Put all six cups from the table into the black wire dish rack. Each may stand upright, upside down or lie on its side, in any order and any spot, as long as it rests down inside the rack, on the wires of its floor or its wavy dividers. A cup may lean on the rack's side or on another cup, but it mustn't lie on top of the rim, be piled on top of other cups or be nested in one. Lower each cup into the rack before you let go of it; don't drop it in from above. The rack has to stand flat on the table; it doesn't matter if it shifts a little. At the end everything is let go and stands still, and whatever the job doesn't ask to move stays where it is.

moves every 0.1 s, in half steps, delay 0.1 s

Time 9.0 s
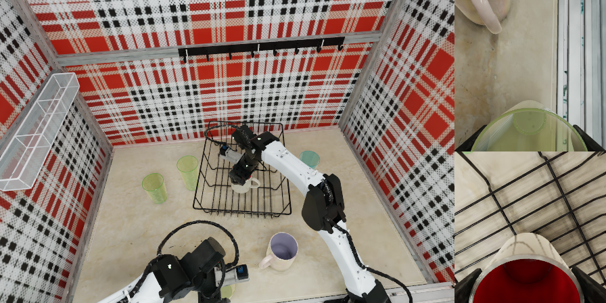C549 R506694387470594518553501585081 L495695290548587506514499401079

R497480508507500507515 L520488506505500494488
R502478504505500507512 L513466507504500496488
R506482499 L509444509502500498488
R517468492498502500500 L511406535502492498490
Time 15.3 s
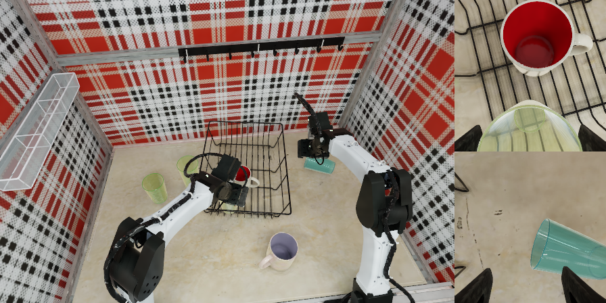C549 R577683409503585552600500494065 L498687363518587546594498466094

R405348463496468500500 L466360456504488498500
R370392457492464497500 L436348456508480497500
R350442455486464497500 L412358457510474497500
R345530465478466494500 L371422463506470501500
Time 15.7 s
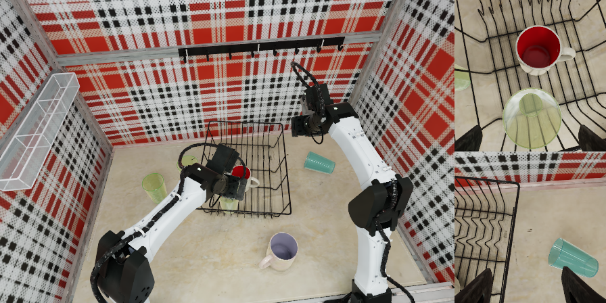C549 R561654410494579561600502508065 L496668360518584551595498470094

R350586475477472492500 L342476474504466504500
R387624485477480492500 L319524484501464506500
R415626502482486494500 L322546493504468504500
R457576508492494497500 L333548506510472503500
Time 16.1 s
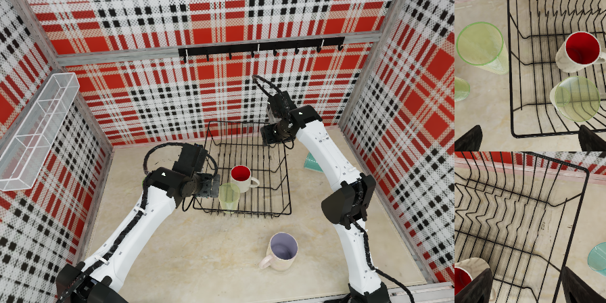C549 R536666407487585551597500524065 L471663357508582556599498489094

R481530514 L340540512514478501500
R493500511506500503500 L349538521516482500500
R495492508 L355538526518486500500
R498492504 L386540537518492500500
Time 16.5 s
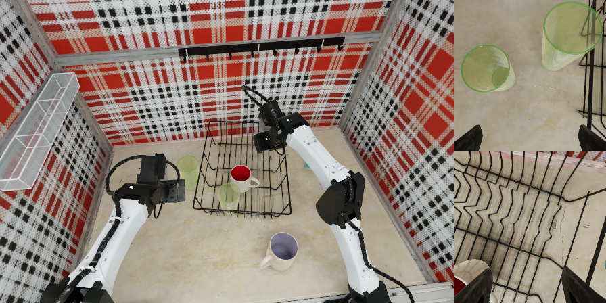C549 R532674408488587548596499526065 L442672358494581558600501509094

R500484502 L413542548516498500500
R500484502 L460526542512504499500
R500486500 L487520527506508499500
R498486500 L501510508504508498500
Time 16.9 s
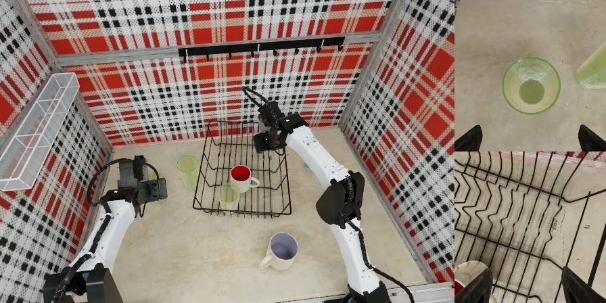C549 R532675408487587548596499526065 L428678364489577563599501516094

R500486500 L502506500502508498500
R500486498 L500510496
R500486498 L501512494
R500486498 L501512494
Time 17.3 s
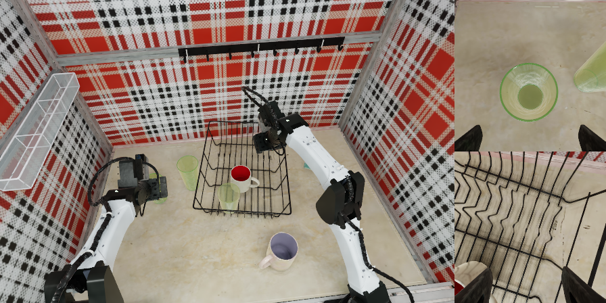C549 R532675408487587549596499526065 L428677365490576565599501514094

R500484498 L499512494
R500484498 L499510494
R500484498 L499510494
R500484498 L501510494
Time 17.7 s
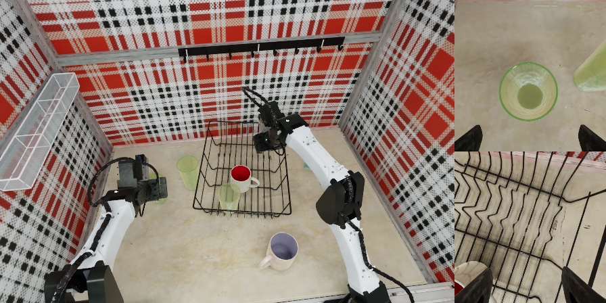C549 R532675408487587548596499526065 L428678365491576565599501513094

R500484498 L501510494
R500484498 L499508494
R500484498 L501508494
R534478497504488500530 L501508494
R569472495506474499530 L501508494
R619474494508456497516 L499508494
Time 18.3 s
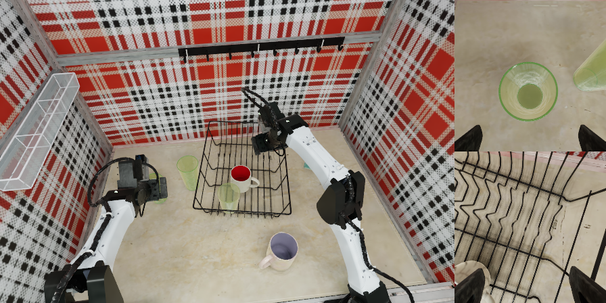C549 R534677408488588546596499528086 L428678365491576565599501513094

R646458502516442498500 L499508494
R652462505522430498500 L498506496
R642474504522422496500 L500504496
R629502493519414494500 L500504496
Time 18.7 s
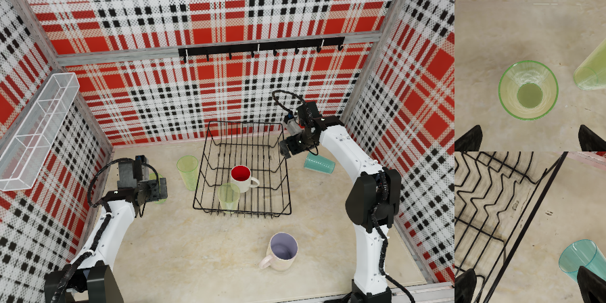C549 R563678407483588544589496544094 L428678365492576564599500512094

R620522484515412493500 L500504496
R622530482515410493500 L500504498
R626532488515412493500 L500502498
R612546487511418495500
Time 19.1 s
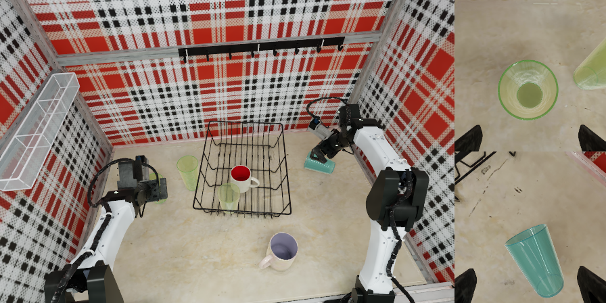C549 R590681407473587542570488570094 L428678364492576564599500512094

R594558485506424499500
R540542478500442502500
R500518478499458506500
R468500481499470508500
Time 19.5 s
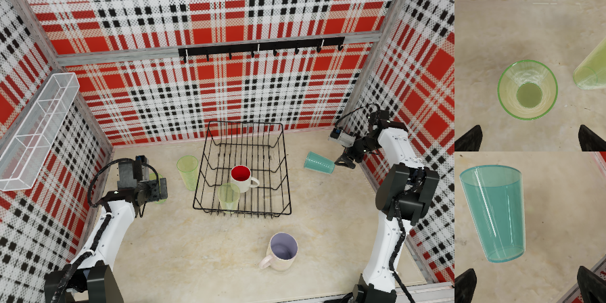C549 R610689407468587537549482585094 L428679364492576564599500512094

R463494484499480510500
R469494487497486510500
R473494487495490512500
R475494488495490512500
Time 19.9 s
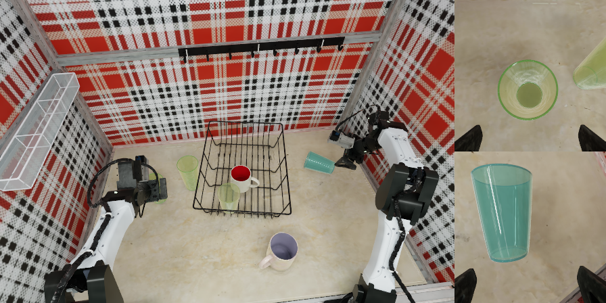C549 R609690407466587536542480588094 L428679364492576564599500512094

R475494489495492512500
R475498489495492510500
R475502488493492509500
R477502488493492509500
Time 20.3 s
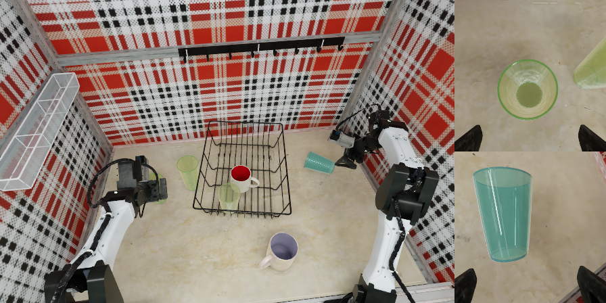C549 R609689407465587536542480589094 L428679364492576564599500512094

R477502488493492509500
R477502488495492510500
R477502488495492510500
R477504488493492509500
R477504488493494511500
R477504488493494511500
R445530491490490515500
R410554491488486519500
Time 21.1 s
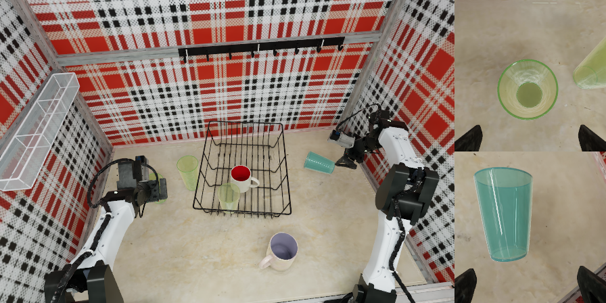C549 R609688407465587536541480589094 L428679364492576564599500512094

R396582498488488519500
R401594502488490515500
R427582509493496511500
R450572513495500510500
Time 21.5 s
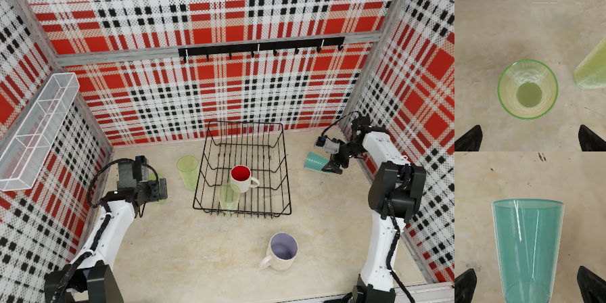C549 R596699407460587530536484592094 L428679364492576564599500512094

R465556509495500510500
R472548503495500508500
R474538497493500507460
R477532492491498507460
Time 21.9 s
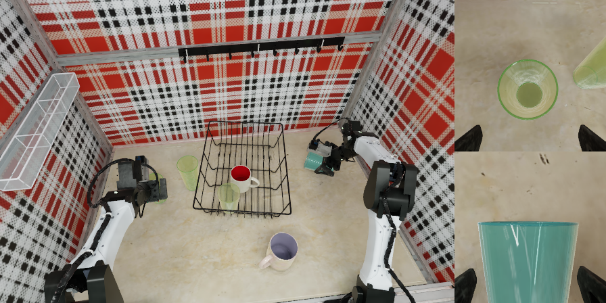C549 R592705410460586532537483591084 L428679364492576564599500512094

R481528490491498507478
R483528486489498507481
R483530486489498507481
R481530484489498507481
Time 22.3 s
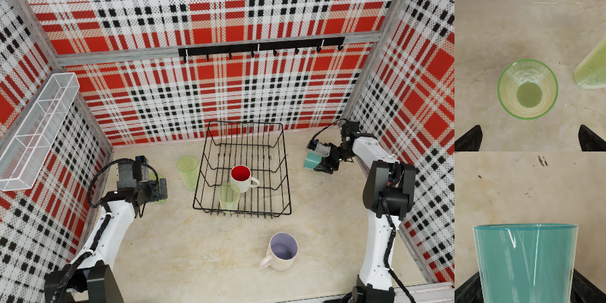C549 R592705410460585533537482591072 L428679364492576564599500512094

R479494486489498507490
R477460486489498507490
R463412484489502507490
R449370485491506507490
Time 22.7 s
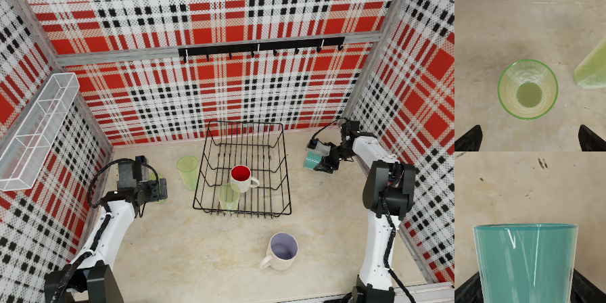C549 R591703411460585533538483591072 L428679364492576564599500512094

R418350478489512509490
R393336467489518511490
R365340465489520511490
R349352463489522511490
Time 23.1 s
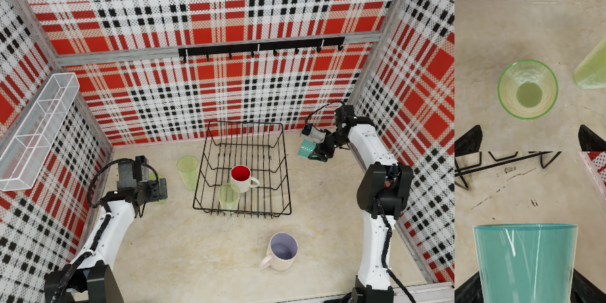C549 R579685412460585534543484589072 L428679364492576564599500512094

R335394462485520511490
R327440459481516510490
R335520458473508509490
R347592461467502505490
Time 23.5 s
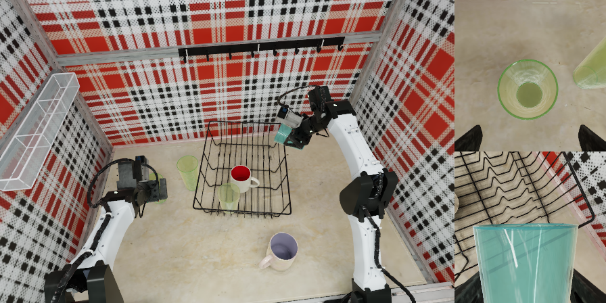C549 R551664410458582539547483587072 L428679364492576564599500512094

R389640463466494501490
R420648474476490500490
R457598492488492503490
R479542506499496506490
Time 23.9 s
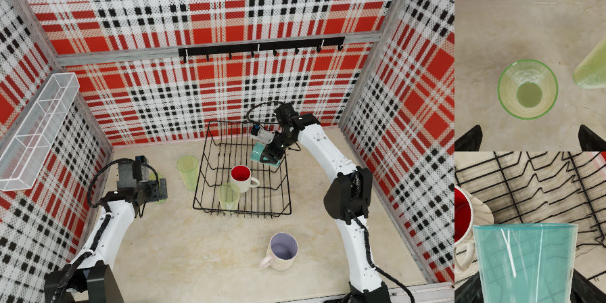C549 R532684402458588522542498591072 L428679364492576564599500512094

R488498515505498509490
R491492509503498506490
R494494499
R494496497
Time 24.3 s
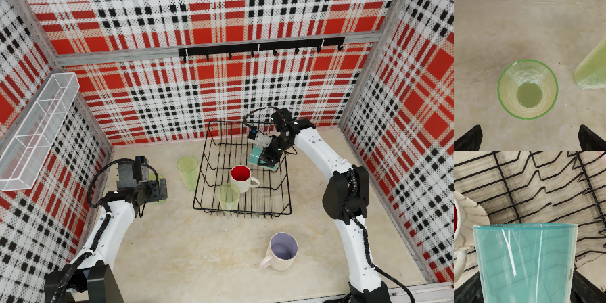C549 R530687403457587523542497591072 L428679364492576564599500512094

R494494497
R494496497
R494496497
R494496497
R494496497
R494496497
R494496497
R494496497
R480524496495494506490 L495526514
R467554493493490507490 L491554529
R467572493493490507490 L488560561502498500500
R475586489491490505490 L487560589504500500500
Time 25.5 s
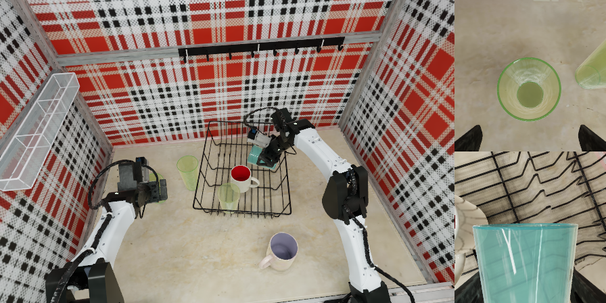C549 R529689404456587523542497591072 L427682365492577563599500512094

R477574490493492505490 L489538593508500501500
R478556494497492506490 L489506595514500501500
R478534496499492506490 L490484583516500502500
R482524494500494504490 L491484569514500501500
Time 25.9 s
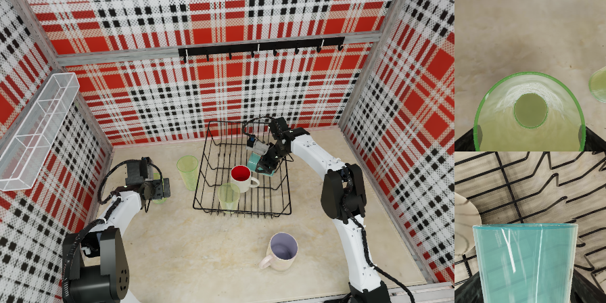C549 R529699404455587520541500591072 L426692374492579561599500512094

R483520492498494504523 L493492550510500501470
R485522486496494504523 L496498536506500501470
R487514487494494501518 L497498532506500501484
R488510483494494501500 L497498530506500501486
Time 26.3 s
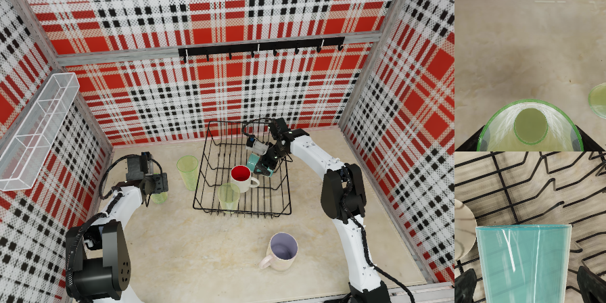C549 R528699405454586522541498591094 L425691379492577563599500512079

R500478480494492501500 L500472524504500500486
R511448475494490501500 L502448520504502500486
R527406450494478497500 L516402520504506500490
R540374424494466495500 L530364519504510500490
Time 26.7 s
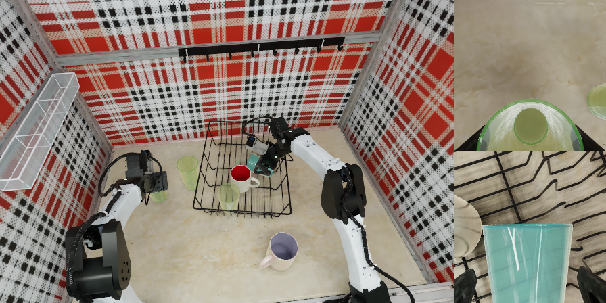C549 R528697404454586521539499592094 L425688380492578562599500512079

R558374379493460491500 L551336517504518500490
R570376344493456491500 L567324513502524500490
R570400318494460495500 L594332509500528500490
R565428313498466498500 L610350509496530500490
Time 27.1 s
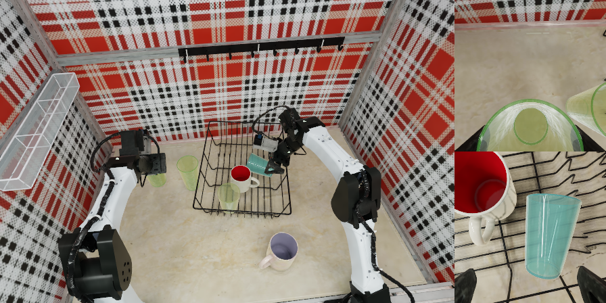C549 R536681390456589513524498597094 L430664384496575566600500506079

R560460315498474502500 L631398521492530499490
R556474323500480504500 L645448534488530499490
R551480330501486506500 L658504546486528501490
R547482332503490508500 L661532554488524501490
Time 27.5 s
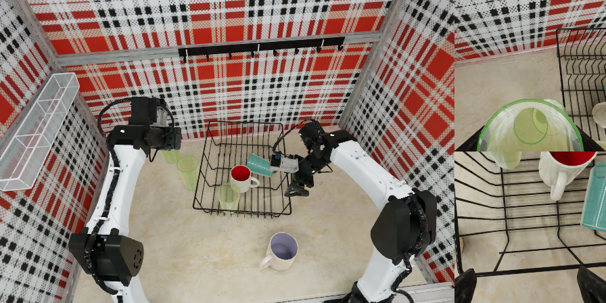C549 R547674361456590506514500599094 L451640390507572569599501489079

R543486329501492510500 L653560563492520499490
R541492327499492510500 L642576570498516500490
R524508336497492510500 L618602572498512502490
R510526338493494507500 L607614579500512502490
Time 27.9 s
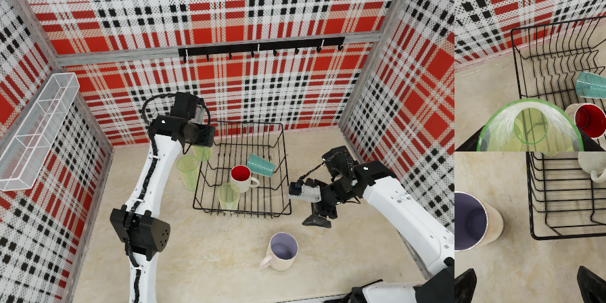C549 R555671335453588510512495599094 L477650398517576563597499474079

R478548377489494507500 L587608579506510501490
R450560413485496505500 L571600573510508499490
R458546462488502503500 L547554551512504497490
R477528490492508501500 L530518539515502495490
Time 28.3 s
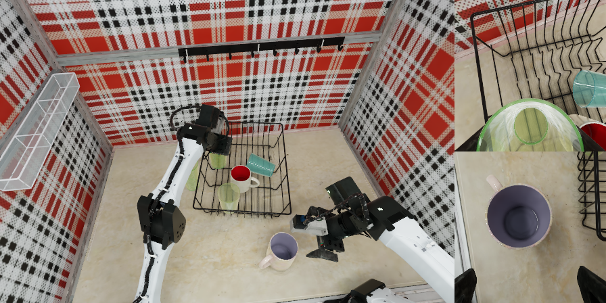C549 R552677316450587506506497600094 L488670406520580557595499469079

R496508504496510500500 L523498532515502495490
R502508500496506500500 L520496524510500497490
R505510494 L516500520508500499490
R505510492 L516500518508500499490
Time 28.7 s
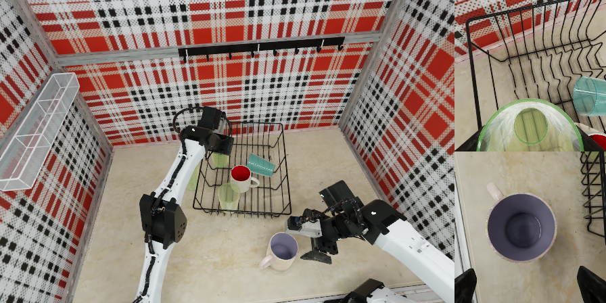C549 R550678316449586507509497600094 L490671408521578559595499468079

R505510490 L516502518506500499490
R505510490494500497500 L516502518506500499490
R503510490 L516500518506500499490
R503510490 L515502515506500499490
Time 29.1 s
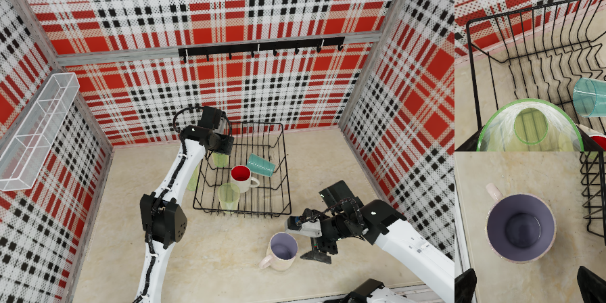C549 R550678316449586507509497600094 L490671408521578560595499468080

R505510490 L515504514
R505510492 L515504514
R505510492 L515504514
R503510490 L515504514
R503510490 L515504514
R505510490 L515504514
R505510492 L515504514
R505510492 L515504514
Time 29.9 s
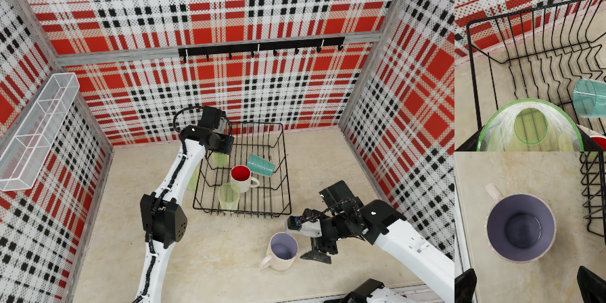C549 R550678316449586507509498600094 L490671409521577560595499468080

R503510490 L511502511
R503510490 L507494509
R503510490 L501488508
R505510492 L499490506
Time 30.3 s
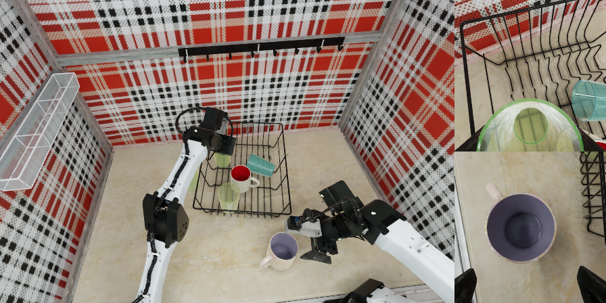C549 R550678316449586507509498600094 L492673409521577560595499467080

R505510492 L499490506
R505508492 L499490506
R503506492 L499492506
R503506492 L500492504
R503506494 L500492504
R503506494 L500492504
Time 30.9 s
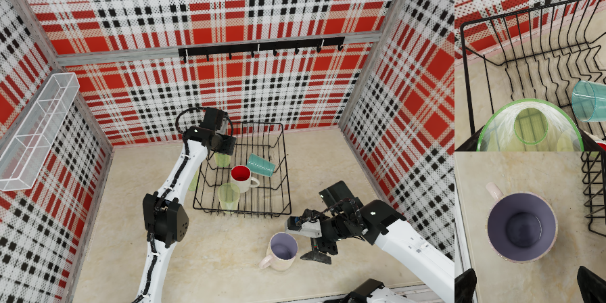C549 R550679316449586506509498600094 L492672409521577560595499467080

R503506494 L500492504
R503506494 L500492504
R503506494 L500494504
R503506494 L500494502
R503506494 L500494502
R503504494 L500494504
R503504494 L500494502
R502504496 L500494502
R502504496 L500494502
R502502496 L500494502
R502502496 L500494502
R502502496 L500494502
R487530493 L510514503504502500490
R473558491496500498500 L522536502504504500490
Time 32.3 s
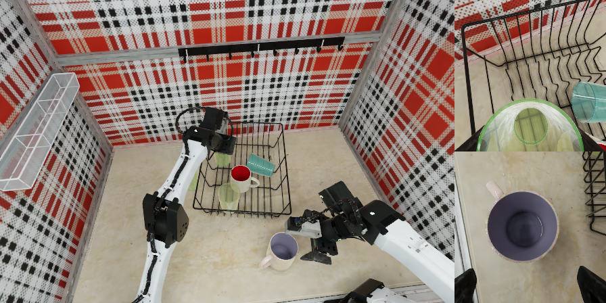C549 R550680316450586506510499600094 L492672410521576561595499468080

R448566497 L522552498
R428554513 L518532498508504499490
R423528529508506505500 L512496505515502495490
R427514531509506507500 L503486506513502495490
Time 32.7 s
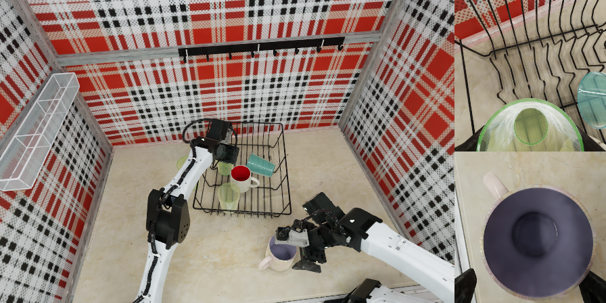C549 R544691313453588500507503600094 L495686409521579558594500466080

R439500530509506507500 L502488502508502497490
R447492527509506509500 L502488496
R461486526509506509478 L501490492502502498516
R470480523509504509478 L501492490500502498516
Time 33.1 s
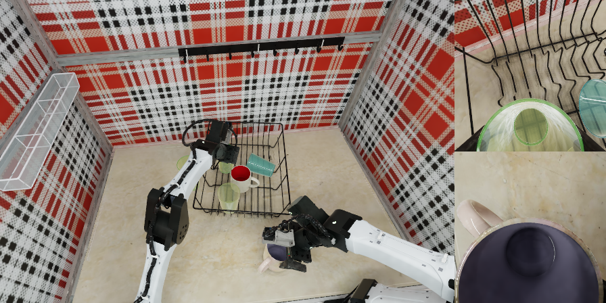C549 R536694314453588502509503600091 L495686411522575562594501466081

R474480520509502507483 L499488488498502500513
R474480520509500507483 L499476488
R478448516507500507483 L494448479
R483416512507502507490 L489424467
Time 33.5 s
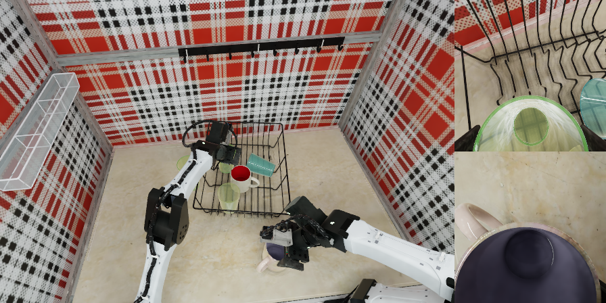C549 R535694315453588502511503599089 L495687411521576562594501466094

R484368523507510507490 L470386441508502497500
R478328536509518509490 L452348419517502492500
R478306558509532511490 L425350400527502489500
R485310573507546509490 L411366403536502485500
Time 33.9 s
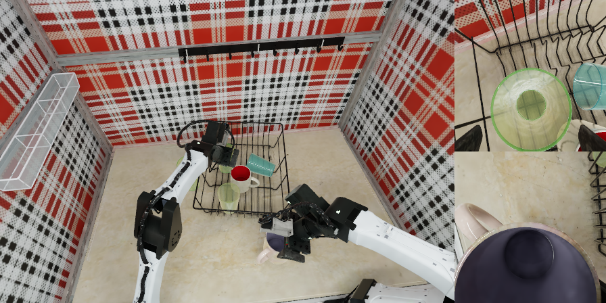C549 R534678318455589506516501599089 L491678401521576562594501466094

R492342598502556504490 L382418412538500486500
R502368623502564504490 L365456420537498488500
R503408649504566504490 L368480433537500488500
R500436663507566507490 L377482442539504488500
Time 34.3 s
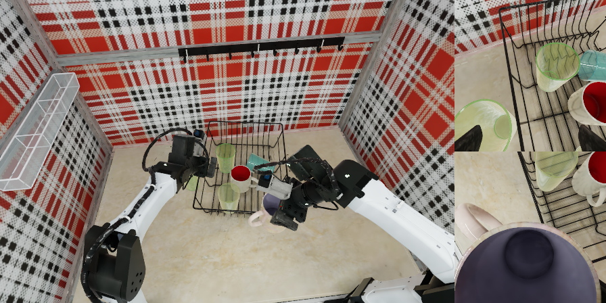C549 R532656335458589519542501591089 L471668384522565572596500471094

R489490658509562509490 L420482476537508490500
R477530650511558509490 L456486502533510493500
R464558619515548512490 L490484515524512496500
R452570598521538514490 L505486509516512498500
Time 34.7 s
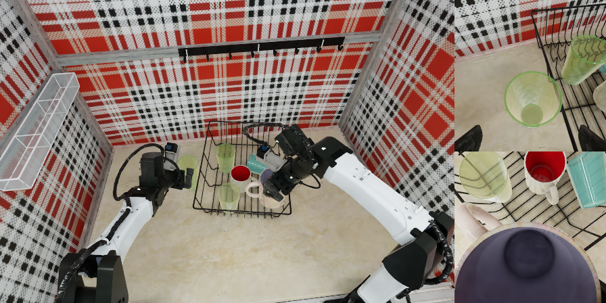C549 R532662356469592526568502574089 L455670379522554581597499474094

R459534570523526516490 L508492503508510499500
R466488557525516516490 L506500499504508500500
R463448549528508519490 L505506494500508500500
R468438543528504519490 L503508494500506500500
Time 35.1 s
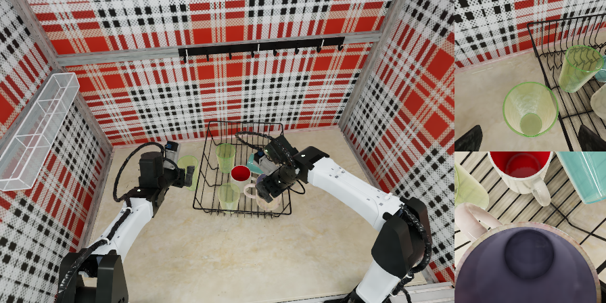C549 R531676362475593528577501563089 L456667381525550583596500472094

R470442535526502517490 L503508494500506500500
R473444531525500514490 L503508494
R473444529523500514490 L503510494
R475444528523498514490 L501510494
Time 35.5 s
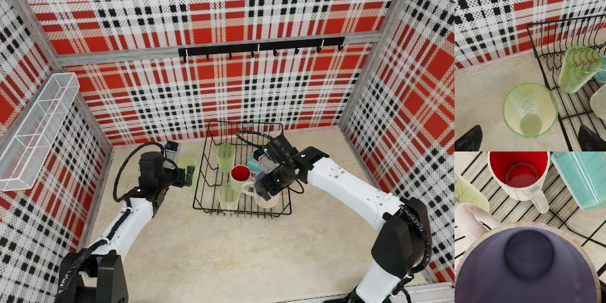C549 R530676363474592531578501563089 L456667381525549583596500471094

R475446528523498514490 L501510492
R475446528523498514490 L503510492
R475446528523500514490 L503512492
R475446528523500514490 L501512492
R475446528523498514490 L501512492
R475446528521498514490 L501512492
R475446528521498514490 L501510492
R477446528523498514490 L501512492
R477446528523498514490 L501508494
R477446528523500514490 L498506496
